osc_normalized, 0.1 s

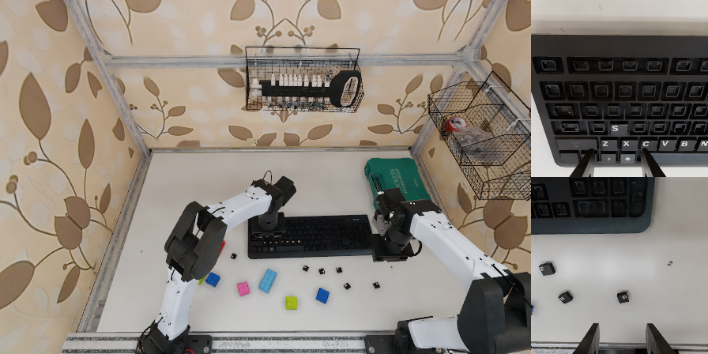R 219 -275 103, -1 1 -100, 1 -100 -1, 36. L 325 53 50, 5 0 -100, 4 -100 0, 36. Camera -123 52 905, 63 1 -78, 0 -100 -1

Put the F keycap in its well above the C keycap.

[0.003, 0.078, -0.016, 0.000, 0.001, 0.018, 0.23, -0.042, 0.073, 0.042, -0.003, -0.001, -0.006, 0.24]
